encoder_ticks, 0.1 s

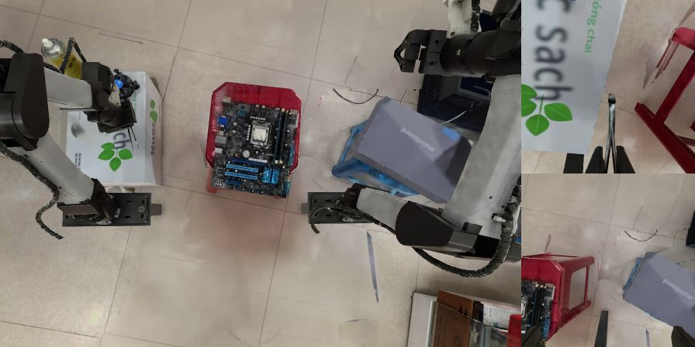R joints -13 78 98 -84 -7 -10, 275 -355 309, 46 2 -89, -1 -100 -3, 93. L joints 2 114 37 -10 5 -14, 255 307 -101, 5 -9 -99, 28 -95 10, 11. Camera -5 -12 808, 12 -8 -99, -1 -100 8
1900,2931,3165,1089,1968,1929,93,2076,3349,2474,1931,2106,1886,11

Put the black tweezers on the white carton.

1900,2931,3165,1089,1968,1929,93,2173,3480,2499,2071,2057,1731,0
